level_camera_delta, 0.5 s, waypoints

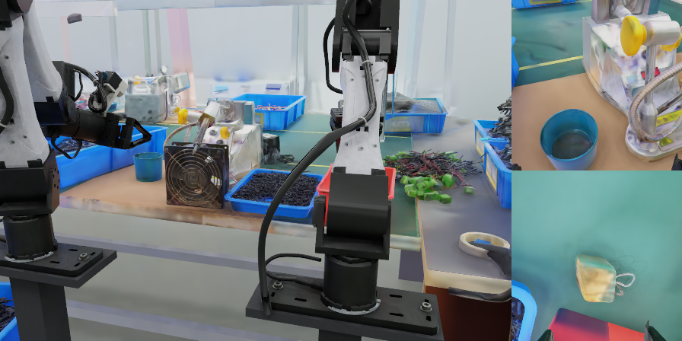R 211 240 973, -1 99 14, 100 1 6, 53. L -267 199 957, 56 32 77, 81 -1 -59, 92. Camera 313, 0 28 96, 100 0 0

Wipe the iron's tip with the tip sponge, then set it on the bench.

R498540506497504500501 L501500500500500500501
